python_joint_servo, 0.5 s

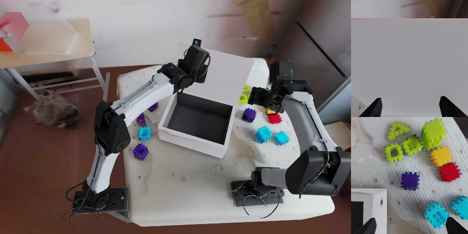R joints -7 71 65 -57 4 16, 293 -354 185, 44 -12 -89, -38 -92 -6, 84. L joints -50 123 121 -37 -25 -16, 438 -91 253, 79 -26 -56, -34 -94 -4, 69. Camera -172 22 865, 53 -3 -85, -7 -100 -1
right.servo_j([-0.114, 1.242, 1.139, -0.993, 0.071, 0.274])
right.gripper.move(0.084)
left.servo_j([-0.867, 2.147, 2.116, -0.639, -0.443, -0.286])
left.gripper.move(0.069)

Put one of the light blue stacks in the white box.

right.servo_j([0.104, 1.275, 0.971, -1.077, 0.585, 1.361])
right.gripper.move(0.083)
left.servo_j([-0.645, 1.638, 1.376, -0.546, 0.218, 0.309])
left.gripper.move(0.067)
